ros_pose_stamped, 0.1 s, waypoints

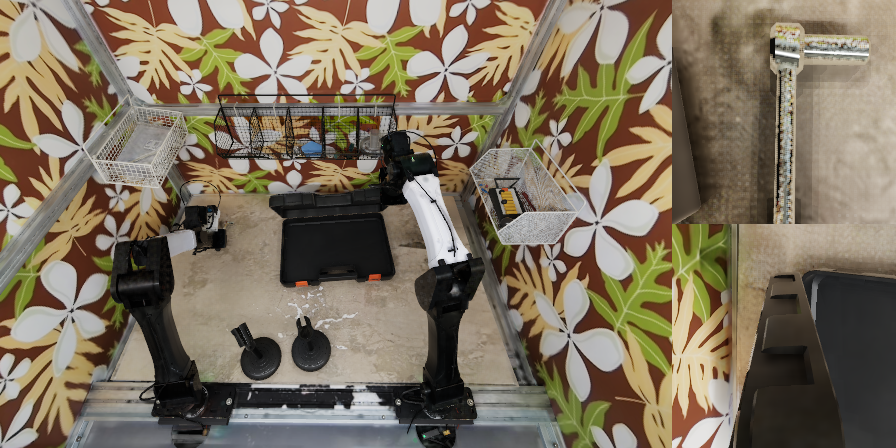R 495 -207 274, 53 2 -85, -85 -7 -53, 36. L 512 372 16, 56 1 -83, 2 -100 0, 17. Camera -101 -70 889, 62 2 -79, 1 -100 -2
right_pose: {position: {x: 0.4945, y: -0.2072, z: 0.2743}, orientation: {x: -0.704, y: 0.655, z: -0.195, w: 0.195}}
right_gripper: {position: 0.0364}
left_pose: {position: {x: 0.5125, y: 0.3725, z: 0.0157}, orientation: {x: -0.956, y: -0.011, z: -0.293, w: 0.002}}
left_gripper: {position: 0.0174}

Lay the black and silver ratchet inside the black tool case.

right_pose: {position: {x: 0.4943, y: -0.2072, z: 0.2741}, orientation: {x: -0.704, y: 0.655, z: -0.194, w: 0.195}}
right_gripper: {position: 0.0000}
left_pose: {position: {x: 0.5092, y: 0.3717, z: 0.0569}, orientation: {x: -0.955, y: -0.006, z: -0.297, w: 0.002}}
left_gripper: {position: 0.0000}
